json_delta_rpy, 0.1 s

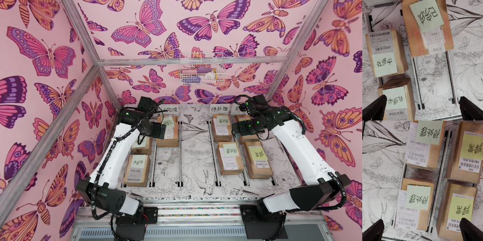R 317 -217 271, 38 8 -92, 19 -98 -1, 90. L 317 214 272, 39 -9 -92, -20 -98 2, 91. Camera -98 80 887, 62 0 -78, -1 -100 -1

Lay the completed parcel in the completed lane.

{"done": true}
